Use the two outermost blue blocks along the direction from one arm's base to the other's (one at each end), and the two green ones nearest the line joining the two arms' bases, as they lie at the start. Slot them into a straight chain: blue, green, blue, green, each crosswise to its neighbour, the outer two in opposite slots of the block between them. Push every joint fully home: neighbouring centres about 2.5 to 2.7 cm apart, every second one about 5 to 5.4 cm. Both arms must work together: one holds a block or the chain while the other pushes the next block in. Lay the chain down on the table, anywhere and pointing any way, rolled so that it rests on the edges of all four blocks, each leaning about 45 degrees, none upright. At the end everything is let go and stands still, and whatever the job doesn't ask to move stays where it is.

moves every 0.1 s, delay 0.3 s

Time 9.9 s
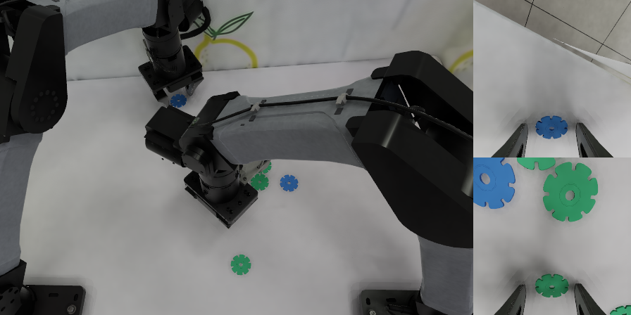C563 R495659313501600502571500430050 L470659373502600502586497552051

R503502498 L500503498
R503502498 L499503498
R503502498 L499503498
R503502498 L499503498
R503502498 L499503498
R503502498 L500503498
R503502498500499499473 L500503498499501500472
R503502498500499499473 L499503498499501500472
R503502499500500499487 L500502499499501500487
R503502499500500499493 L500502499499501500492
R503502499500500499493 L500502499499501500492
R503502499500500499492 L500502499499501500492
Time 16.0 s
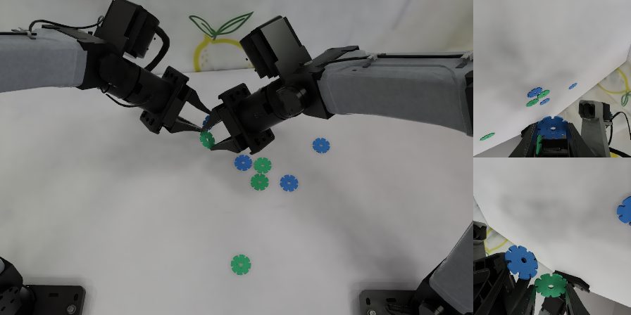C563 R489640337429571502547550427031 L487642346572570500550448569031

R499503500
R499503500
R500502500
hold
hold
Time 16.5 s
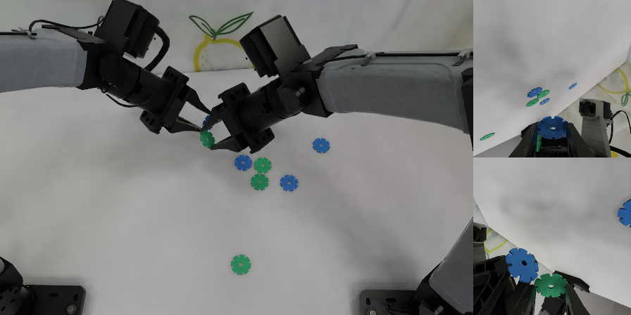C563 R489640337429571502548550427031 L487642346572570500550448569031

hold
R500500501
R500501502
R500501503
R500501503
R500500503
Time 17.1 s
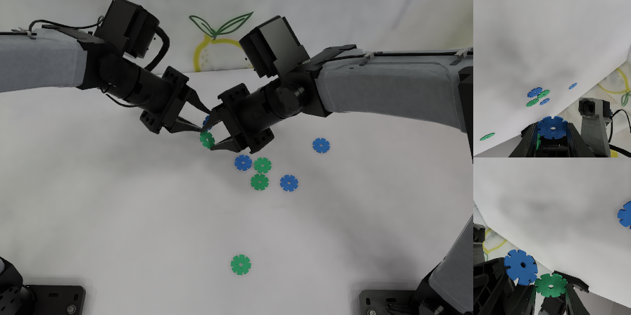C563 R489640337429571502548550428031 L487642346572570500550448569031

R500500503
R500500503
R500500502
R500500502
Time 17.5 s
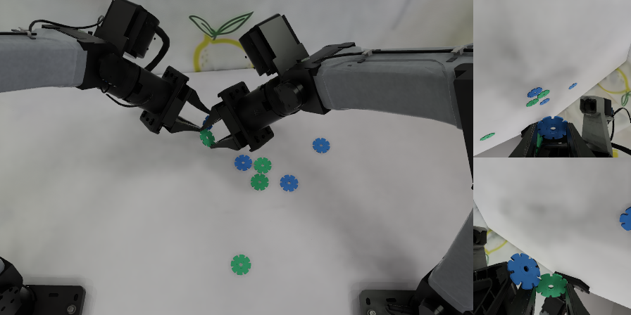C563 R489641338429571502548549428031 L487642346572570500550448569031

R501500503
R500500502
R500500502
R500500502
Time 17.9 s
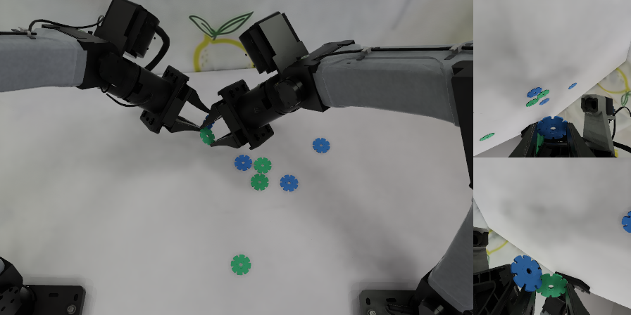C563 R489641339429571501548549428031 L487642346572569500550448569031

R500500502
R500500502
R500500502
R500500502
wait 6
R501500502
R501499503
R501499503
R501499502
hold
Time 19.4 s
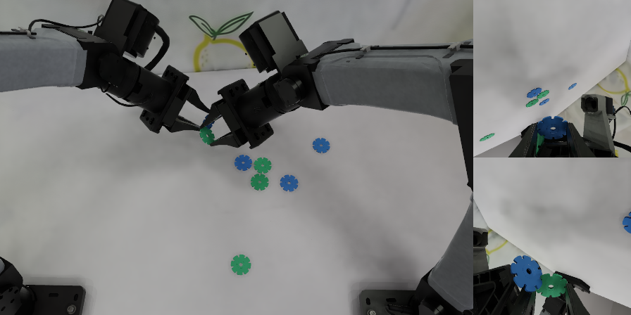C563 R489641339429571501548549428031 L487642346572570501550447568031

hold
hold
R500501499500500500514
R500500499500500500509
hold
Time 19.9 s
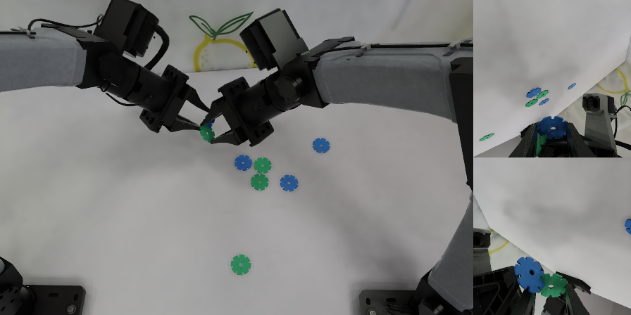C563 R489640340429570501548550428031 L487642347572570501550447568031

hold
hold
hold
hold
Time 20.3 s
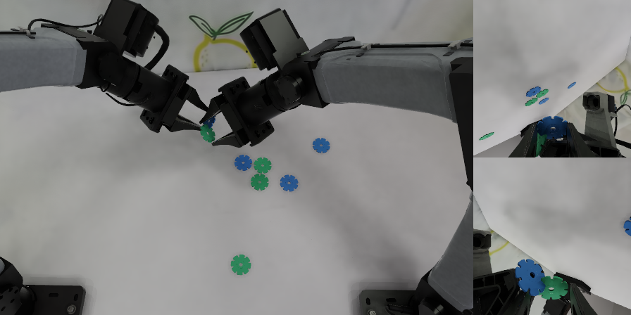C563 R489641340429571502548550428040 L487641346572569500550447568031

R504496496
R509492493
R515486486
R520479479
R527479475501499498510
R533483475501498494510
R534496486501498489505 L501495500502501498490
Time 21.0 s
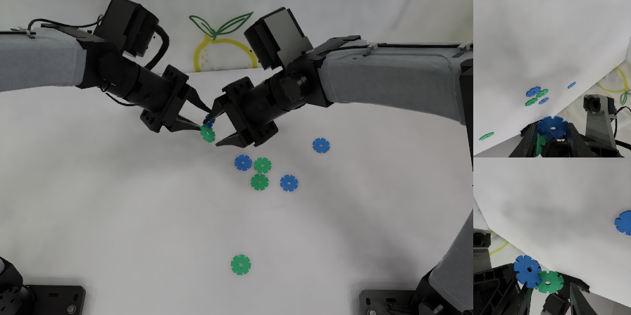C563 R491640340430571502548549427040 L487641346572569500550447568031

R533506497503498486500 L503488501504502494490
R531511506504497484500 L505475501508503489490
R529508512506497483500 L508467499510505485490
R528509515506496483500 L508463496511507482490
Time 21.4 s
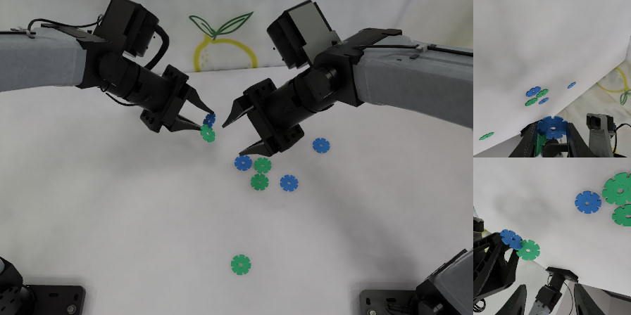C563 R502634332436577499552543426049 L488641347573569501550446568031

R530514513504497481500 L508463495510508481490
R531516512504497481500 L506464495510508481490
R532515513504497481500 L506463495509508481490
R532514513504497480500 L506463494509508481490
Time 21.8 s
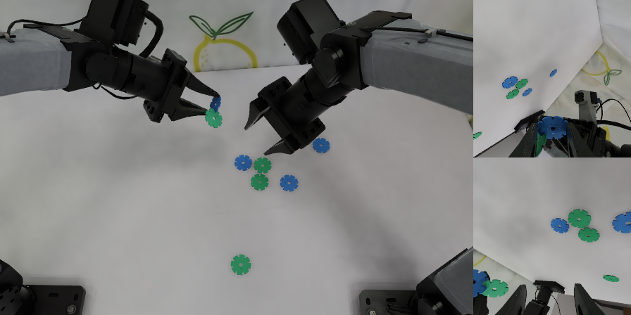C563 R511637334450587499561534428049 L491630348582556506543430557031

R533515513503497480500 L506463494508508481490
R533515512503497480500 L505465493507508481490
R534514512503497479500 L504466493506508481490
R534514511503497479500 L503467493505508482490
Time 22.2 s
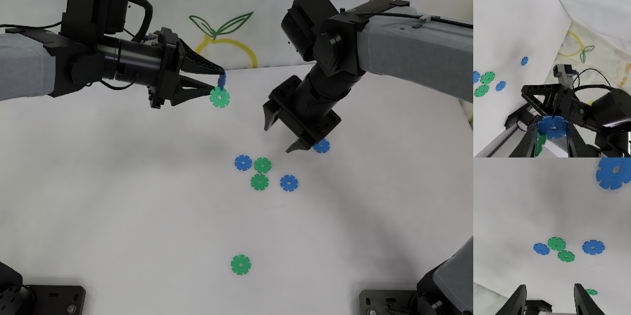C563 R519640337465594499567524430049 L494618349592539508532416544031

R533514511503498481500 L502470493503508484490
R526511508502498485500 L500482493499506490490
R522513506501499488500 L500492492497506493490
R518514505500499491500 L500496493498505493490
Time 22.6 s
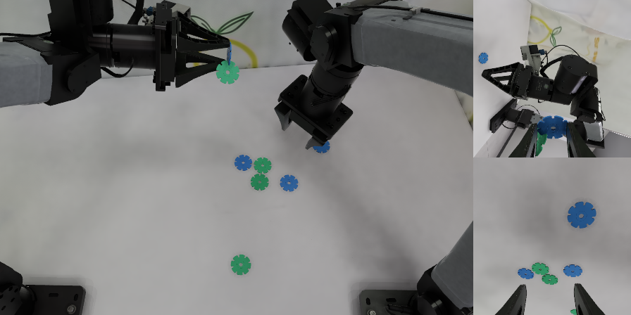C563 R528644340484599500573512433049 L498604350599516506514404526031

R517515504500499493500 L501497493499504494490
R515514502500500494500 L501505494496503496490
R513514499499500495500 L500512494495503499490
R512515495497500495500 L500517494494502501490
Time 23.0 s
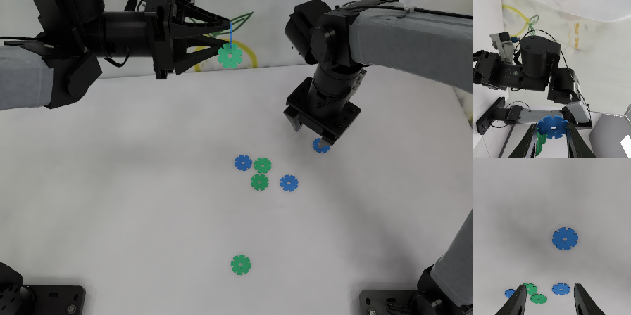C563 R534648342495600501575504434049 L499594349600502501501401517031

R511516494497500496500 L500519493495502501490
R510515494497500497500 L500518492496501501490
R510515493497500497500 L501516491497501501490
R510514492497500497500 L502514491497501501490
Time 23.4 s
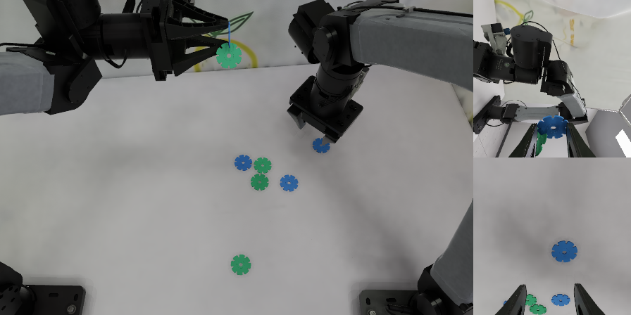C563 R537650345498600503575504434049 L499593347600497500497402517031

R508512492497500497500 L502509493
R507510492497500497500 L501506496
R507509492497500497500 L501505497
R507509492497500497500 L501504497
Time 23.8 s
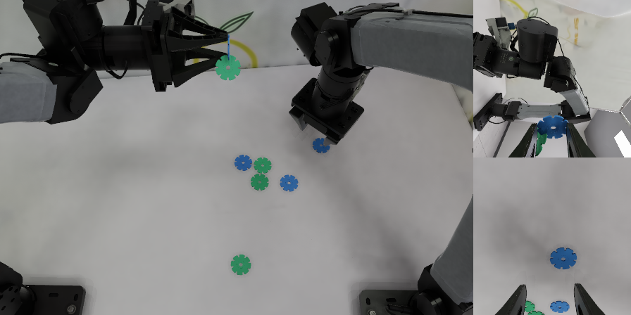C563 R538652345498600504575504434049 L498596345600498499498402519031

R507509492497500497500 L501504498
R505508494498500497500 L501504498
R503505497 L501504498
R502502499 L501503499
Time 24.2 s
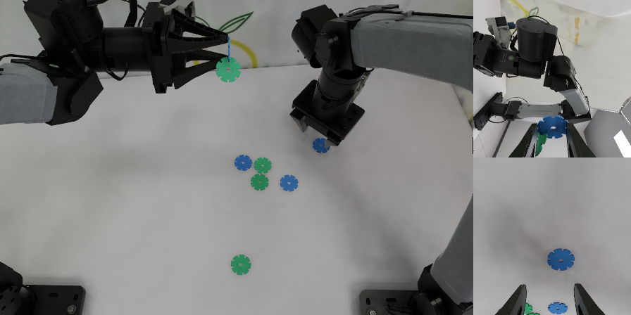C563 R538653344499600503576503434049 L499596345600498499498402520031

L500502500
hold
hold
hold
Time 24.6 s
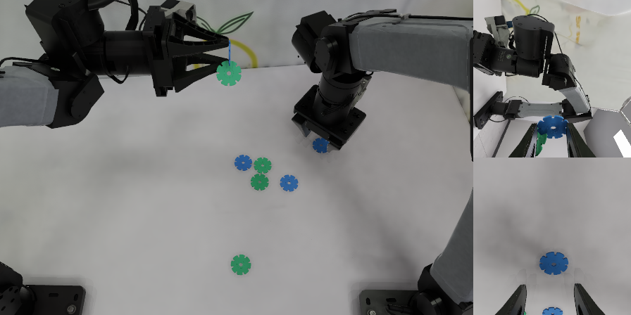C563 R540654343501600501576500434049 L499597344600498499498402520031

R502504501
R504507503
R505507502
R505507502499499500500
R504507502
R503506502
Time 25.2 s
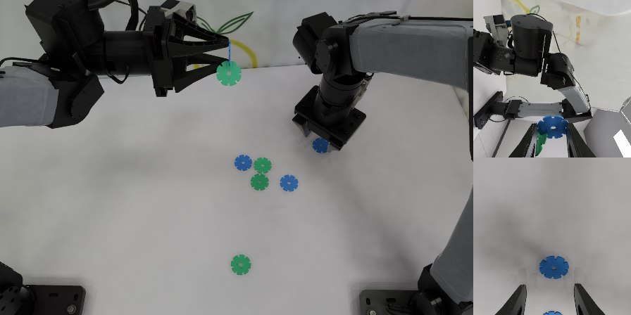C563 R540655344501600502575500434049 L499597344600498499498402520031

R502506500
R501506500
R501507499
R501508499
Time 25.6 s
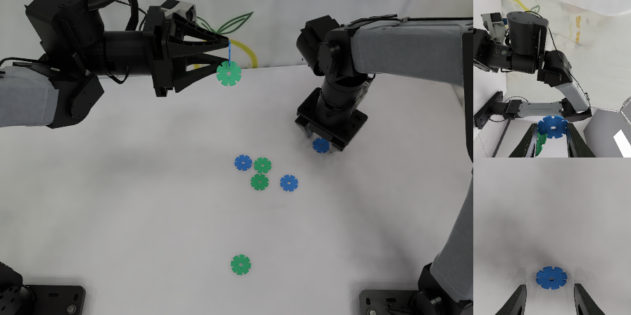C563 R542657345501600501576500435049 L499597344600498499498402520031

R500505499
R500503500
R500502500
R500502500
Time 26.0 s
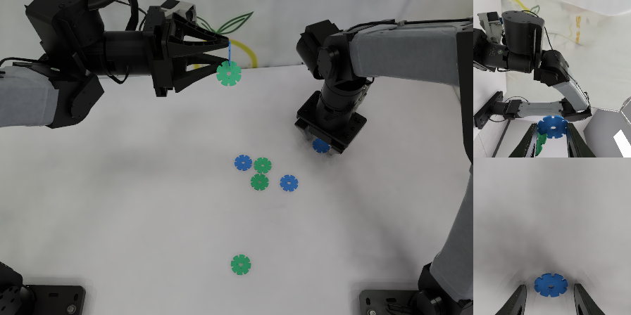C563 R542659345501600502576500435049 L499597344600498499498402520031

R500502500
R500502500
R500502500
R500502500
R500502500
R500502500
R500502500
R500502500
R500502500
R500502499499500500474
R500502500499500500474
R500502499499500500487
R500501499499500500492
R500501499499500500492
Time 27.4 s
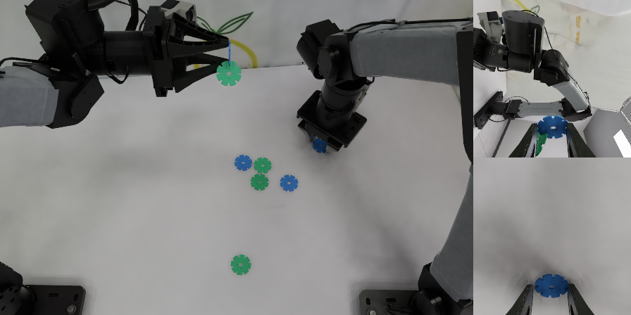C563 R542659345501600502576501435034 L499597344600498499498402520031

R500501499499500500492
R500488499
R499474498
R492462497503498508490
R482451501509496516490
R475449498512494523490
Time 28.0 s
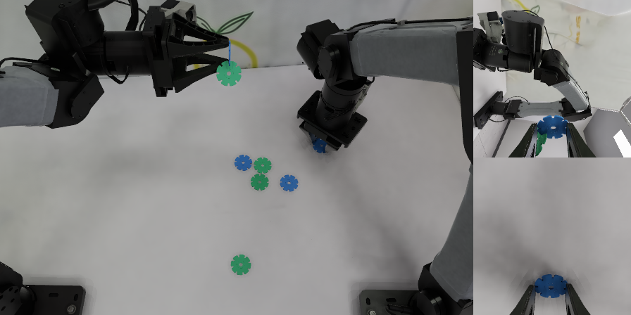C563 R542659345501600501576500435032 L499597344600498499498402520031

R472454490511492526490
R471465483508491527490
R470468482508491528490
R470466482508490529490
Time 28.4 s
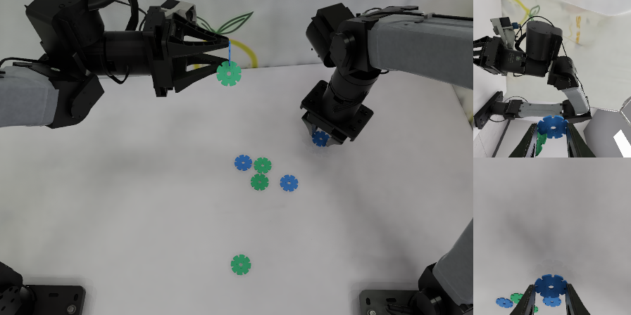C563 R540651343492600503577508437032 L499597344600498499498402520031

R469464481508490529490
R469463481509490529490
R469463480509490529490
R470463479508490529490
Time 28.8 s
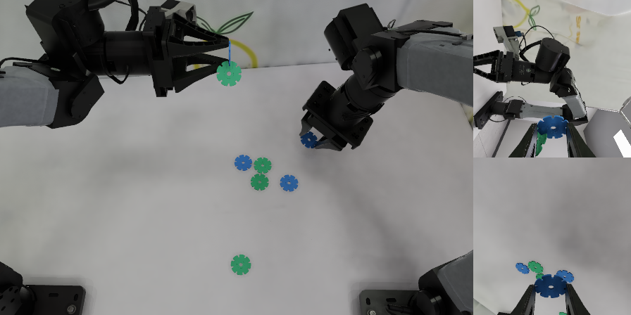C563 R532644339465593510576535444032 L499597344600498499498402520031

R470463478508489529490
R471463477507489530490
R472463476507489530490
R472462475506490529490
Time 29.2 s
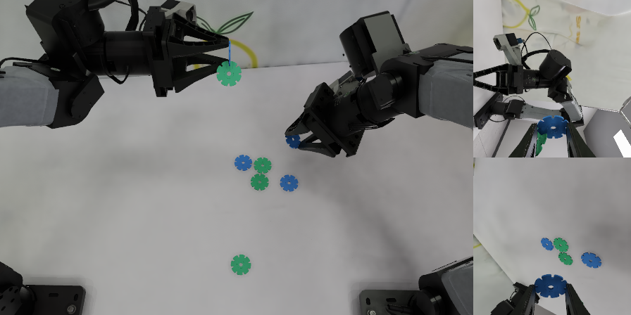C563 R524637335441579515567559455032 L499597344600498499498402520031

R473462473505490529490
R473463472503489529490
R473465469502488528490
R474466466500487527490
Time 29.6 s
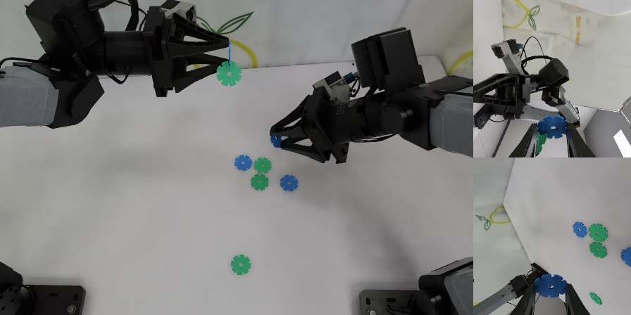C563 R516630332421558518551580468032 L499597344600498499498402520031

R475467465499487526490
R476468466498487525490
R477474466496487523490
R482480479491488517490
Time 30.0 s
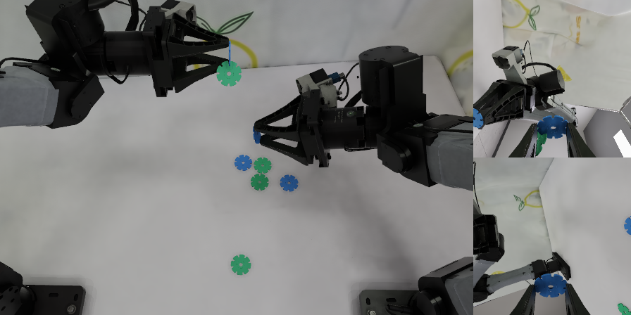C563 R508621329406530517527595484032 L499597344600498499498402520031

R487481493488490512490
R492478505490493507490
R494474512494494504490
R496474508498495503490
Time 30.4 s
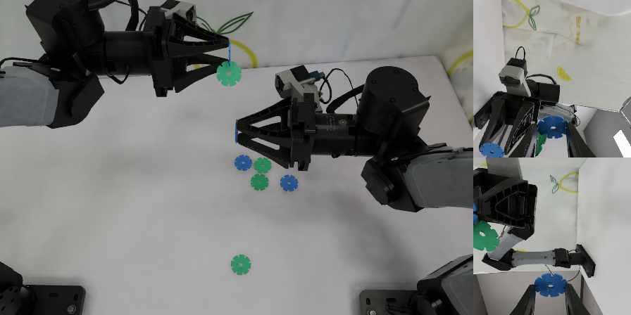C563 R501613324400504509503600494032 L499597344600498499498402520031

R498480503500496502490
R498486497501496502490
R498485497502497502490
R498485498502497502490
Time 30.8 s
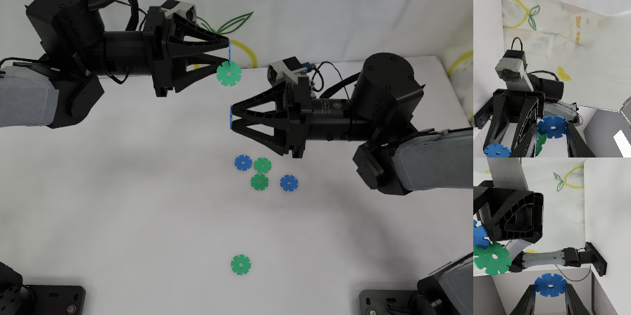C563 R500610328400501506500599486032 L499597344600498499498402520031

R499485498502497502490
R499486497502498502490
R500489497
R500492498
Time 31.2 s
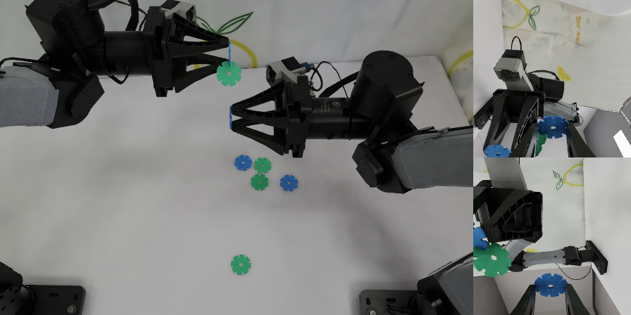C563 R499609328400501504500599485032 L499597344600498499498402520031

R500495499
R500498499
hold
hold
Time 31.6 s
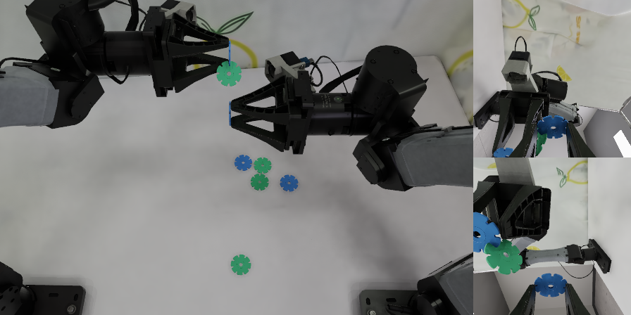C563 R499607327400499503499599486032 L499597344600498499498402520031

hold
hold
hold
R498497501
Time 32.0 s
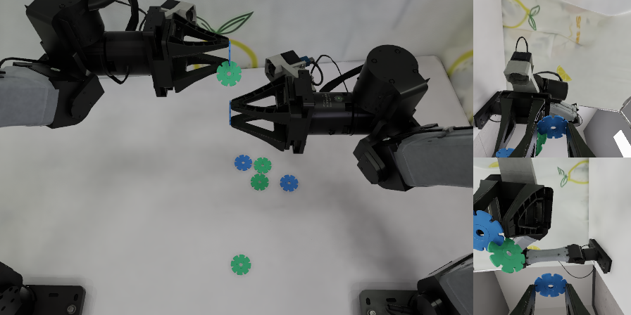C563 R499606327400499503499599486032 L499597344600498499498402520031

R497494502
R498491507
R499490510
R499494507
R500498504
R501502502
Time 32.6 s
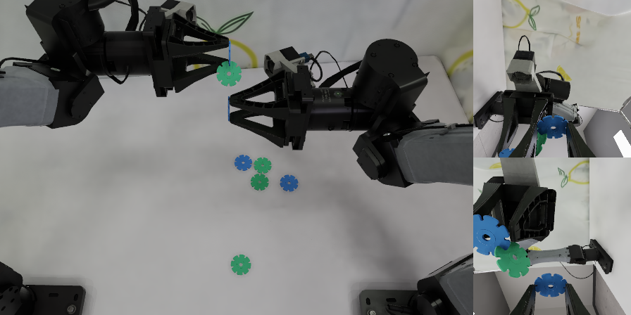C563 R499604328400499503499599486032 L499597344600498499498402520031

R501502502
R501502502
R501502502
R501502502
R500502502
R500502501
R500502501
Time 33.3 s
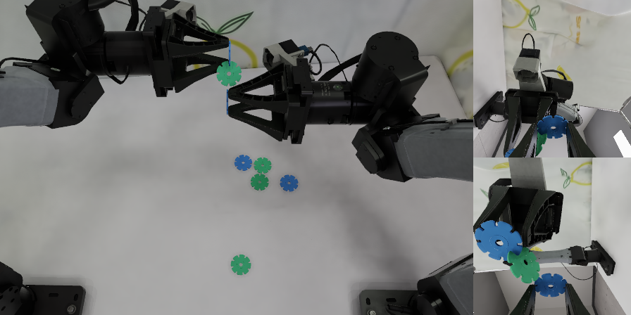C563 R498603329400499503498599487032 L499597344600498499498402520031

R500502501
R500502501
hold
hold
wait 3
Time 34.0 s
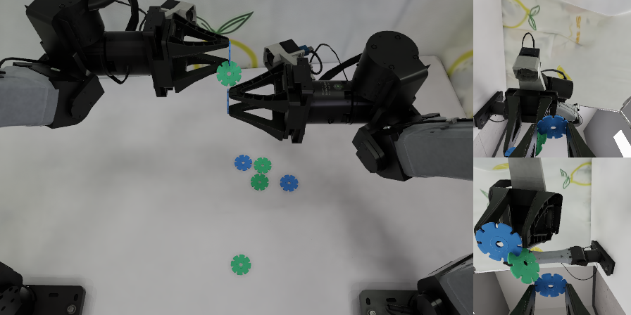C563 R499603329400499503499599486032 L499597344600498499498402520031

R500500501
R500500503
R500499503
R500499503
R500498502
R500498502
R500498502
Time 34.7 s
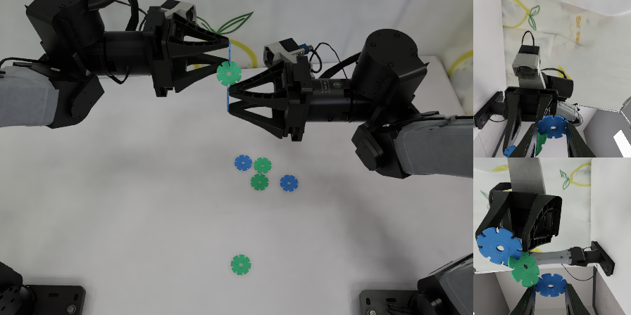C563 R499603330400499503499599486032 L499597344600498499498402520031

R500498502
R500498502
R500499502
hold
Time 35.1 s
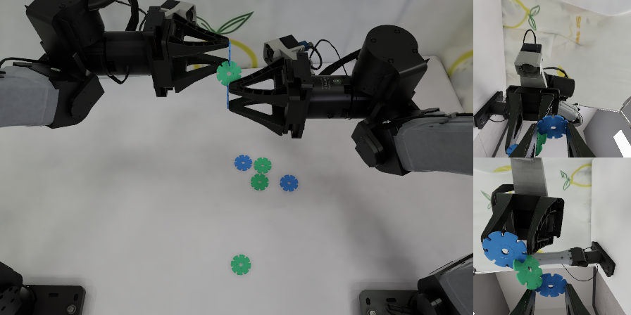C563 R499603331400499503499599486032 L499597344600498499498402520031

hold
hold
hold
hold
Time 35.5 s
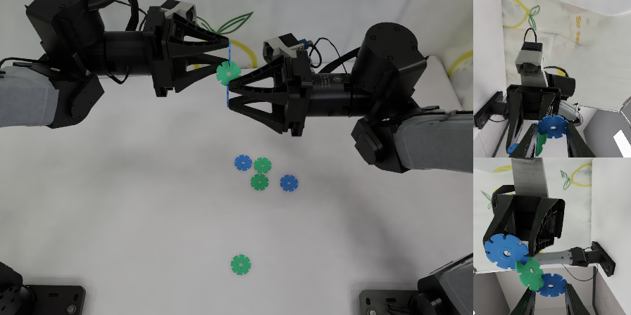C563 R499602332400499503499599486032 L499597344600498499498402520031

hold
R501497504
R501495507
R500496506
R500497503
R500499500
R500501498
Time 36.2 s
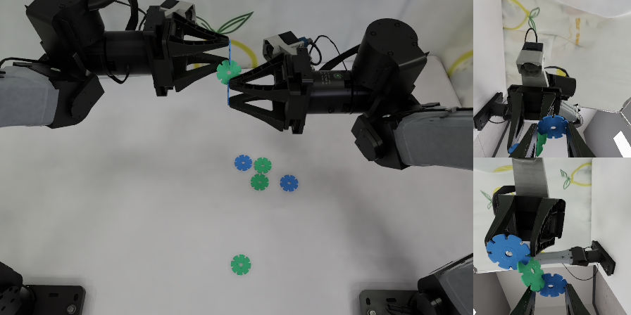C563 R499602332400499502499599486032 L499597344600498500498402520031

R500501498
R500501498
R500501498
R500501498
R500501498
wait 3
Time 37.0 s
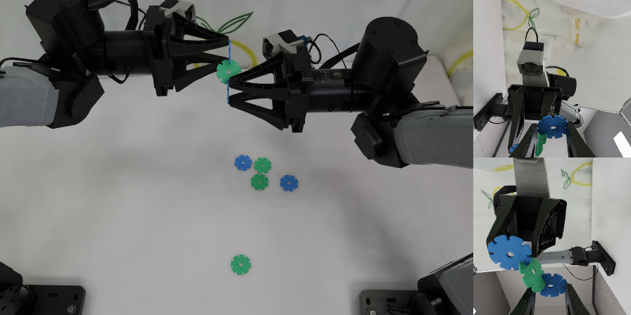C563 R499602332400499501499599486032 L499597344600498500498402520031

hold
R501498499
R500498499
hold
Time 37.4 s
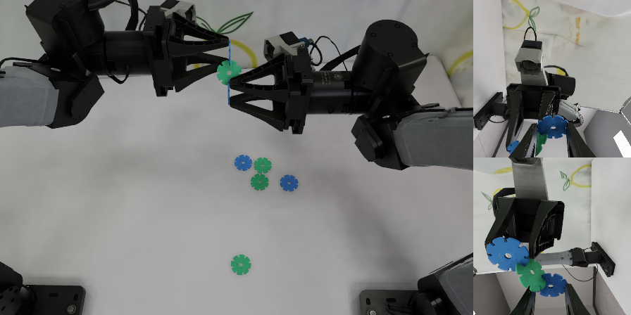C563 R499602333400499503499599486032 L499597344600498499498402520031

hold
hold
R500499500501500500514
R500499500501500500508
hold
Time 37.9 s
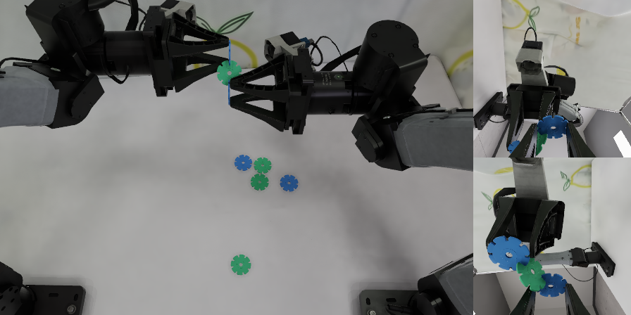C563 R499602332400499503499599486032 L499597344600498499498402520031

hold
hold
hold
hold
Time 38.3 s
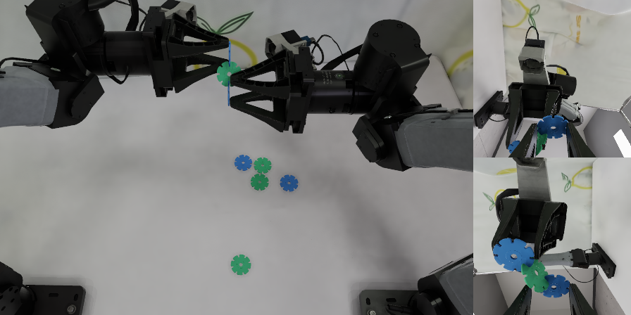C563 R499602333400499504498599487039 L499597344600498498498402520031

R509504495
R518507491
R526514482500499498511
R531518476500499497511
R528518475501498496505
R516519477500499490500
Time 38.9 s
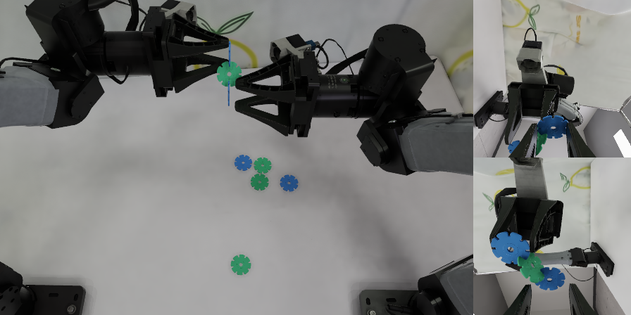C563 R502603331400499505499599486042 L499597344600498498498402520031

R506520479501500484500
R499515481508500481500 L499505502498499502490
R495508490515501480500 L498510504497498505490
R492507495517501479500 L497517507495498508490
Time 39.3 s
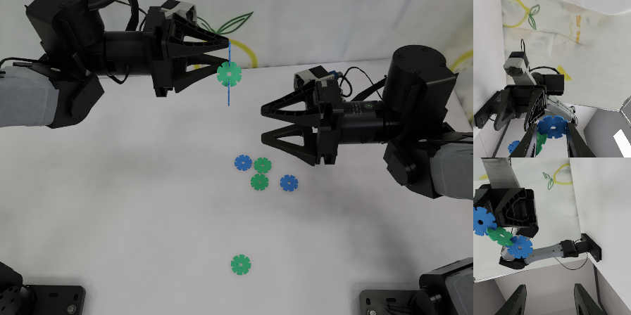C563 R510612323401511504509596472050 L499597344600498498498402520031

R493510498514502478500 L496517509497497510490
R494514498511503477500 L495514512498496511490
R495515498508505476500 L494510517501496511490
R495515498506505476500 L494509519502496510490
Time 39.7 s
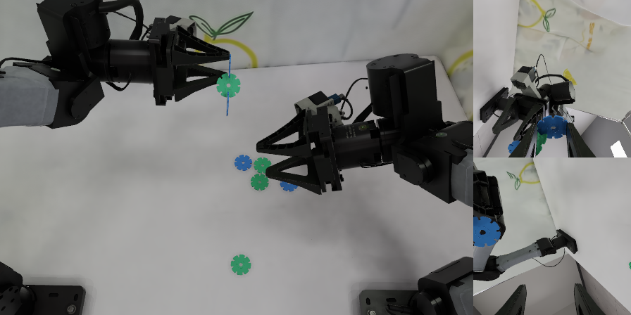C563 R509619314406535502533590470050 L498605343600507499507405532031

R495515499505506476500 L494511520502496511490
R495516500504507476500 L494516520500496512490
R496519499502508475500 L494517520499496512490
R497521499500510474500 L494516521499496512490
